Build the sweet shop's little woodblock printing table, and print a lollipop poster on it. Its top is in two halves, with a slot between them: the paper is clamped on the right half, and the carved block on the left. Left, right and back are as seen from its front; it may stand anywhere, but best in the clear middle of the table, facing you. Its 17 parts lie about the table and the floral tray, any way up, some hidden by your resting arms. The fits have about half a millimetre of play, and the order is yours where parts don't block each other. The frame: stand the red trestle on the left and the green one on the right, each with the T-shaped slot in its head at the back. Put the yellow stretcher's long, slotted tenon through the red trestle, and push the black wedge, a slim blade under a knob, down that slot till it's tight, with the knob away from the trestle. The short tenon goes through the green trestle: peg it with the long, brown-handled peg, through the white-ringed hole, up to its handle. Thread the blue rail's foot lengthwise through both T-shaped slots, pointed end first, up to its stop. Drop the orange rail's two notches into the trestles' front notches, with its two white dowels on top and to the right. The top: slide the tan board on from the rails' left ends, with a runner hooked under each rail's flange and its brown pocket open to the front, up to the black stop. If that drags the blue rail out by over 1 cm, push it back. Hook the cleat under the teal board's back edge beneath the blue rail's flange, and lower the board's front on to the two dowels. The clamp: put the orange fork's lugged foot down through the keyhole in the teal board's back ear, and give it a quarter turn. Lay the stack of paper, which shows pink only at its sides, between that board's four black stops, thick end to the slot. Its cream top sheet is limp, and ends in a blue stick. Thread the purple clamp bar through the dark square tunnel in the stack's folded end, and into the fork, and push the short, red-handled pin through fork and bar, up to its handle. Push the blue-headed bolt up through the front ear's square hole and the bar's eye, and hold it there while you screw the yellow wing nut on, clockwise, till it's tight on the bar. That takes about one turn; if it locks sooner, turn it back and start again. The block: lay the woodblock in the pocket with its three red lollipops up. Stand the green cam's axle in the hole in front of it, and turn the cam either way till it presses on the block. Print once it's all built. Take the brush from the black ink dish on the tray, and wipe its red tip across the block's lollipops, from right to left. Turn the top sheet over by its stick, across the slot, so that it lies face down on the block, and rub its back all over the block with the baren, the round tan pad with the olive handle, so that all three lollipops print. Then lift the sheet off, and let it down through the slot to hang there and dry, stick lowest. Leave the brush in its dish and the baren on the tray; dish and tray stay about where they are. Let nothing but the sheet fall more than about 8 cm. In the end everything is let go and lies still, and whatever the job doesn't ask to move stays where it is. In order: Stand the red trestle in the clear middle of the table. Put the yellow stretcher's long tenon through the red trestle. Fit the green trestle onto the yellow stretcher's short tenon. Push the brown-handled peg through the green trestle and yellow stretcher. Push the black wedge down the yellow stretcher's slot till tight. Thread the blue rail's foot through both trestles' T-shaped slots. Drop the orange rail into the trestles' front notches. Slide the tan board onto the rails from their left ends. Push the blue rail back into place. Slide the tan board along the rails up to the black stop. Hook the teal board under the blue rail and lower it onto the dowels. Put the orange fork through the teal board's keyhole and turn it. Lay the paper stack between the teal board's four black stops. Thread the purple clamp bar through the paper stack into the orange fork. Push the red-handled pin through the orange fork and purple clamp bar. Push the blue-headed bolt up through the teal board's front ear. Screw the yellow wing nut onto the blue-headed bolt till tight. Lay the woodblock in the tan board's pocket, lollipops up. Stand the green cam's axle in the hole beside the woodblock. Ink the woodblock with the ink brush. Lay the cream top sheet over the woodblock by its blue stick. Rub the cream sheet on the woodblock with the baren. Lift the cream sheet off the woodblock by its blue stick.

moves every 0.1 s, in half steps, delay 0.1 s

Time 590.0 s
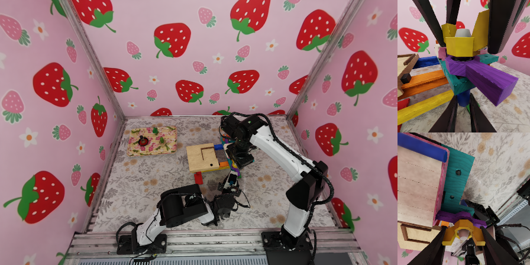C550 R542673347498600498547499412057 L543692348533501594594500467021

R503498500501498498510
R503498500501498498508
hold
R497498497
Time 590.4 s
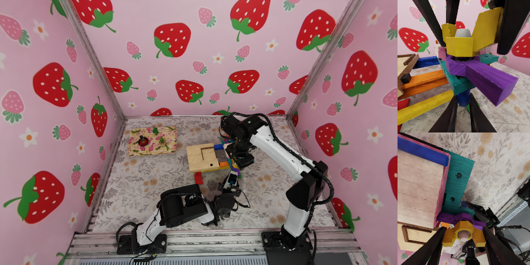C550 R542673348500600499547499412066 L543692348533501594594500467021

R497498497
R497498497
R497498497
R497498497
R497498497
R497498497
R497498497
R497498497
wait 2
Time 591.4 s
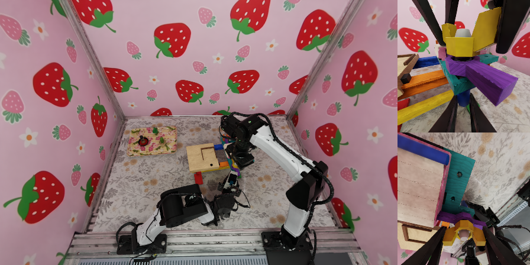C550 R542672347499600499548499412066 L543692348533501594594500467021

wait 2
R501502498500456500500
R501502498502410501500
R501502498502374501500
R501502498502356501500
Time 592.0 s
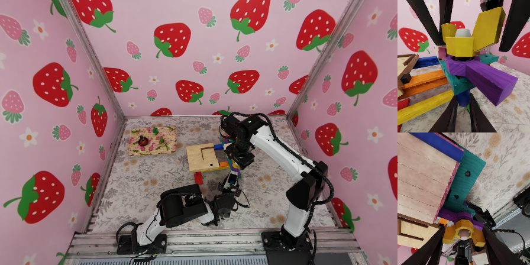C550 R542672347499600498572500431066 L543692348533501594594500467021

R501502498502346501500
R501502498503340503500
R500502500503338503500
R500502500503338503500
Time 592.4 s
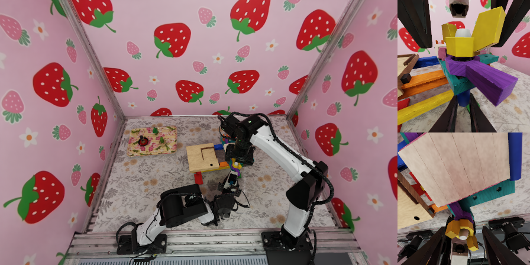C550 R542672347499600498600501498066 L543692348533501594594500467021

R500502500503336503500
R499502502503336503500
R499502502503336503500
R499502502503336503500
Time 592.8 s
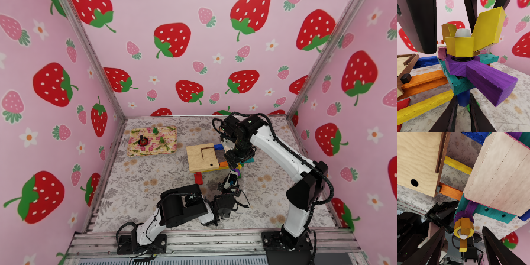C550 R543672347499600498573502569066 L543692348533501594594500467021

R500502503503336503500
R500502503503336503500
R500502503503336503500
R499502502503336503500
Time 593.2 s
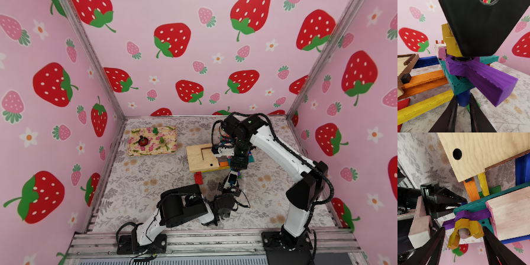C550 R543672347500600499503501600066 L542692348533501594594500467021

R499502502503380503500
R499502502503426503500
R499502502502462501500
R499502502502480501500
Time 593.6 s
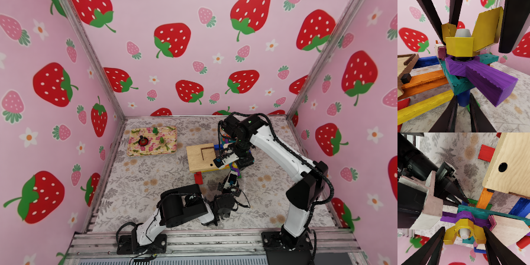C550 R543672347500600499456501590066 L542692348533501594594500467021

R499502502502490501500
hold
hold
hold
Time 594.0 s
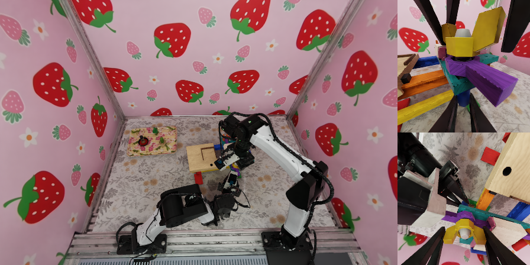C550 R543672347500600499452501588066 L542692348533501594594500467021

R499502502502502501477
R497500503502502501477
R500500500500502500486
R500498500500502500487
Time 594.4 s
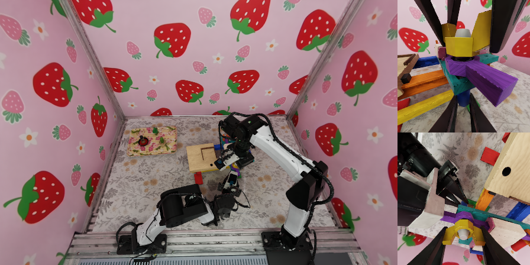C550 R543673347499600499452501588057 L542692347533501594594501467021

R500498500500502500487
R498502499
R498504499
R498504499
R499504502
R499504502
R499504502
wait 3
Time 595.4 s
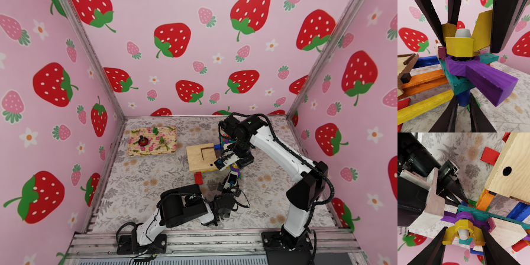C550 R543673347499600499452501588057 L542692347533501594594501467021

R499502502500536500490
R499502502500572500490
R499502502500600500490
R499500502500616500490
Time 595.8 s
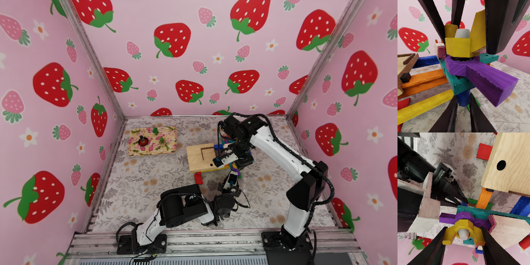C550 R543673347500600499476501597057 L542692347533501594594501467021

R499500502500622500490
R497500503498626499490
R497500503498628499490
R499498504498630499490
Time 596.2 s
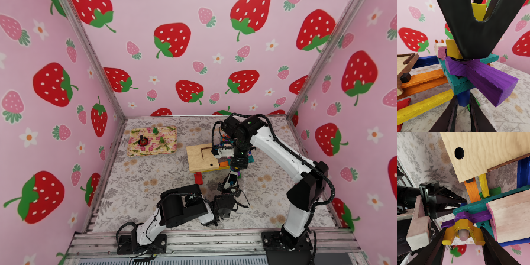C550 R543673347500600499534501594057 L542692347533501594594501467021

R499498504498630499490
R497498503498630499490
R497500503501594498490
R497498503501558498490
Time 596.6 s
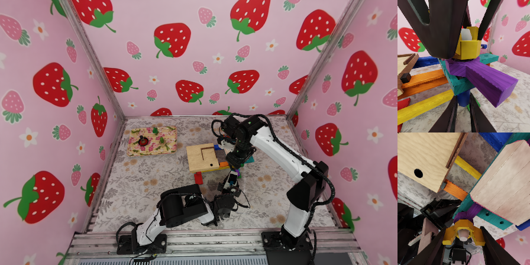C550 R542673347499600498581502559057 L542692347533501594594501467021

R499498504502530501490
R499498504502516501490
R499498504502508501490
R497498503
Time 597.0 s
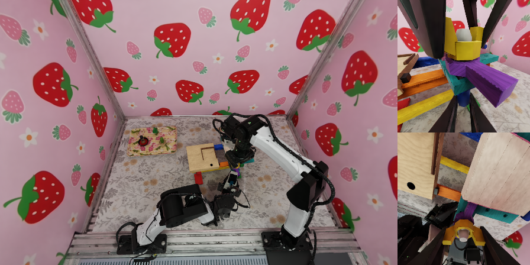C550 R542673347499600498588502548057 L542692347533501594594501467021

R497498503
R497498503
R497498503
R497498503
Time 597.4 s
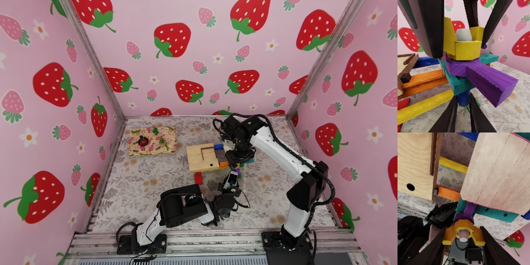C550 R542673347499600498588502547057 L542692347533501594594501467021

R497498503
R497498503
R497498503
R497498503500534500490
R497498503500570500490
R499498504500600500490
R499498504501618498490
R499498504500626497490
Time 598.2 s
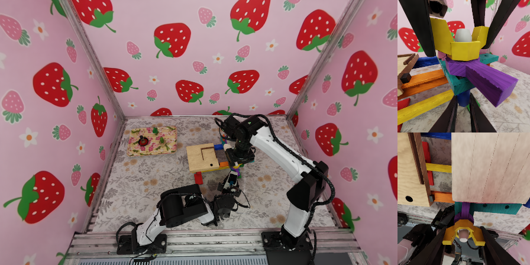C550 R542673347499600498599501512057 L542692347533501594594501467021

R499498504500630497490
R500498503500630497490
R500498503500632497490
R502498504500632497490
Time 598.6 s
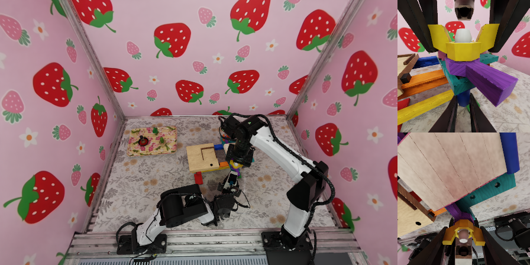C550 R542673347498600498588500452057 L543692347533501594594500467021

R502498504500632497490
R502498504500596497490
R503498503500560497490
R503498503501532498490
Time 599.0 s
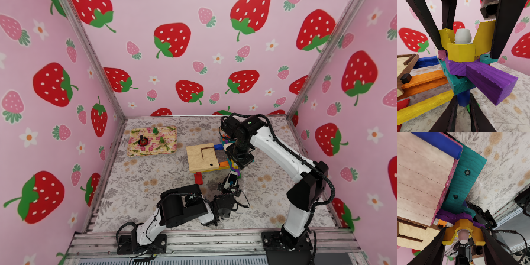C550 R542673347498600498554499416057 L543691347533500594594500467021

R503498503501518498490
R503498503501510498490
R503498503501506498490
hold
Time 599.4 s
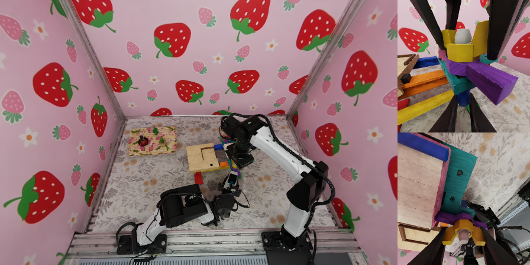C550 R542673347498600498548499412057 L543691347533500594594500467021

hold
hold
L502504501
L502506501
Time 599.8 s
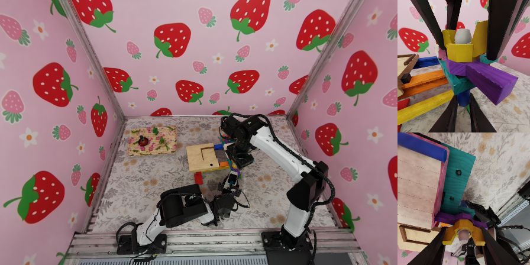C550 R542673347498600498548499412057 L543691347533500594594500467021

R502498501501498498514 L502506501
R502498501501498498510 L501506498
R502498501501498498506 L501506498
R497500503 L500506500
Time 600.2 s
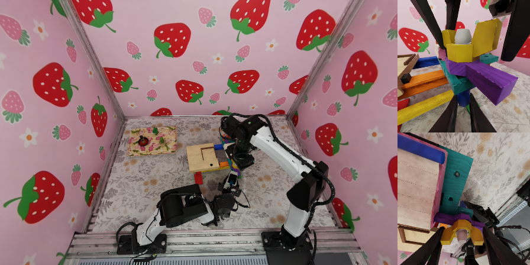C550 R543673347500600497547498412066 L543691347533500594594500467021

R496500505 L502506501
R495500506 L500506500
R495500506 L500506500
R495500506 L500504500
R493502505 L500504500
R495502506 L500504500
R495502506 L500504500
R495502506 L500504500
R495502506
R496502505
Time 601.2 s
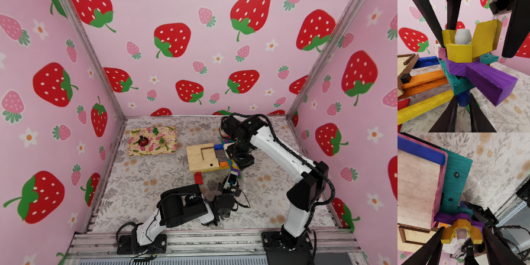C550 R543673347499600498548499412066 L543692347533501594594500467021

R497502503
hold
hold
hold
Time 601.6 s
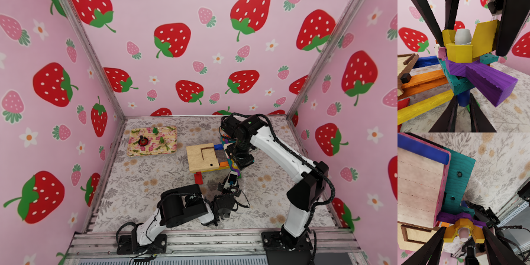C550 R542673347499600499548500412066 L543692347533501594594500467021

hold
R500496497
R498492499
R500492500
R501494498
R505502494
R504504493
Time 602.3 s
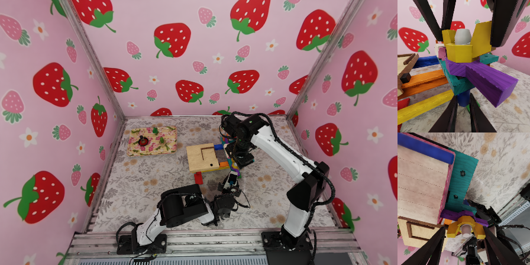C550 R542672348497600501548502412066 L543692347533501594594500467021

R504502493
R502502494
R503502497
R501504498
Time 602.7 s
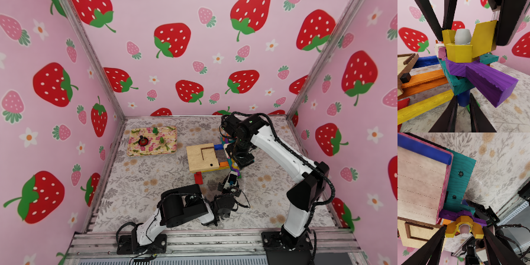C550 R542672348498600500548500412066 L543692347533501594594500467021

R501502498
hold
hold
hold
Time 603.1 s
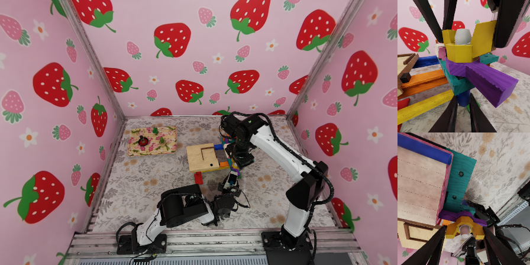C550 R542672348499600499548500412066 L543692347533501594594500467021

R501500496
R501500496
R503500497
R503500497
R503500497500456500500
R501500496500410500500
R503500497502374501500
R503500497502354501500
R501500498502346501500
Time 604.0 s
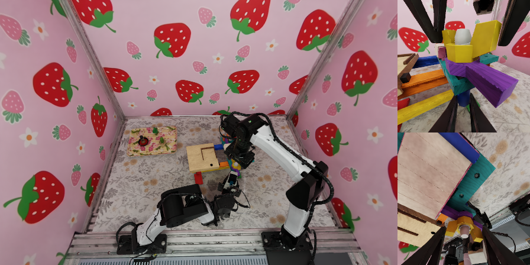C550 R542672347499600499583500444066 L543692347533501594594500467021

R500500497502340501500
R500500497502338501500
R501500498502336501500
R500500500503336503500
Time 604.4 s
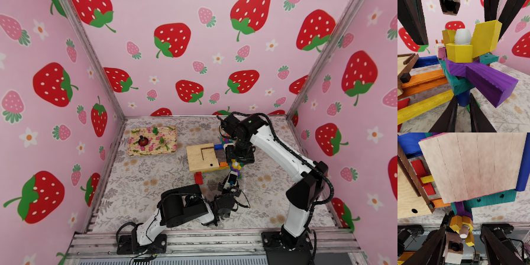C550 R542672347499600499599501517066 L543692347533501594594500467021

R500500500503334503500
R500500500503334503500
R500500500503334503500
R500500500503334503500
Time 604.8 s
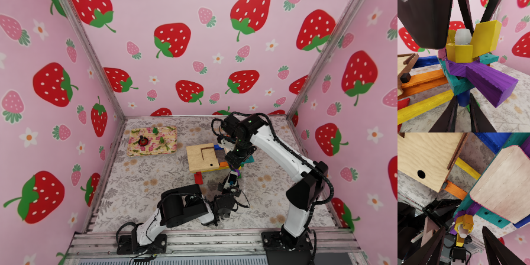C550 R542672347499600499558502582066 L543692347533501594594500467021

R500500500503334503500
R500500500503334503500
R500500500503336503500
R497500500502380501500
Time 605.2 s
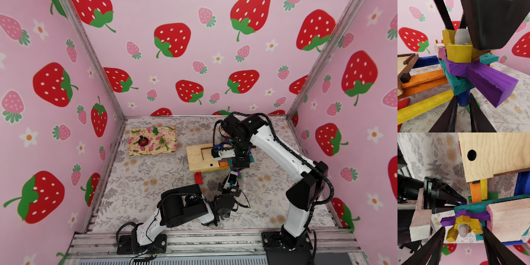C550 R543672347499600499483501599066 L543692347533501594594500467021

R497500500502426501500
R498500499500462503500
R500500500499480502500
R498500499499488502500
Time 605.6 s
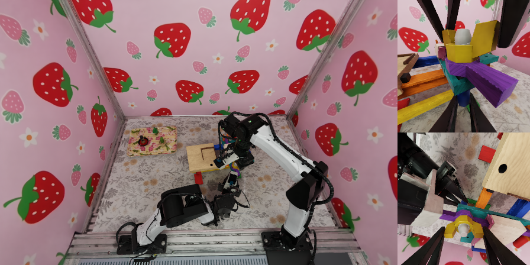C550 R543672348500600499455500589066 L543692347533501594594500467021

R498500499499494502500
hold
hold
R498500499499500502477
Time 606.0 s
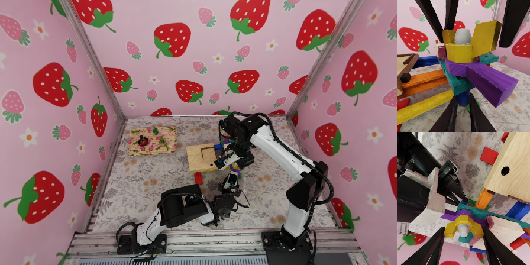C550 R543672348500600499452500588066 L543692347533501594594500467021

R498500499499502502477
R498502499499502502486
R498500499500502500487
R498502499500502500487
R498504499
R497506500
R497506500
R497506500
R497506500
R499506502
R499506502
R499506502
R499506502
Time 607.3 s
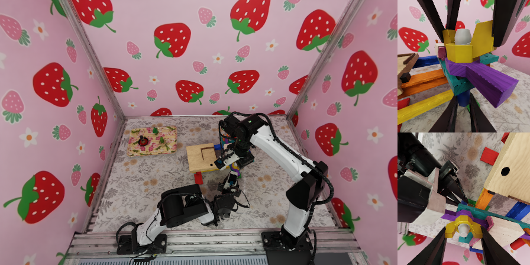C550 R543672348499600499452500588057 L542692347533501594594501467021

R499504502
hold
hold
hold
hold
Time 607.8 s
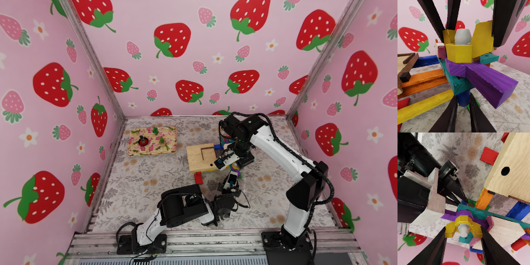C550 R543672348499600499452500588057 L542692347533501594594501467021

hold
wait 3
R499502502500530500490
R499504502500560500490
R499504502498586499490
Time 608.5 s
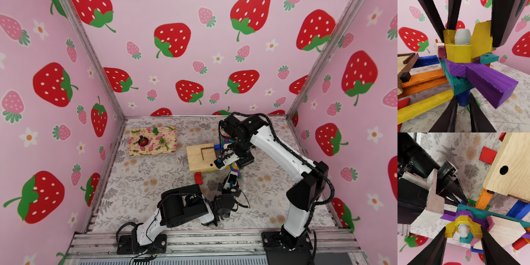C550 R542672348499600500461500592057 L542692347533501594594500467021

R500502500497600500490
R500502500496608499490
R500502500496610499490
R499502502497612497490
